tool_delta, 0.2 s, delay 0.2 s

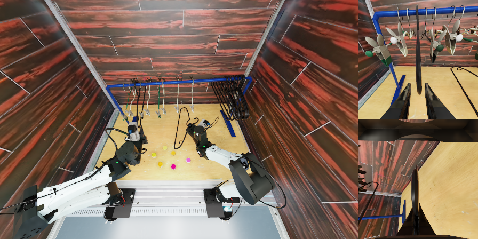R 71 631 450, -27 29 92, 53 84 -11, 4. L -227 509 343, -11 2 99, 99 4 11, 26. Camera 796, 0 79 62, 100 0 0

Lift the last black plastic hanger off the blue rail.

R500500500500500500496 L509502516500501498474
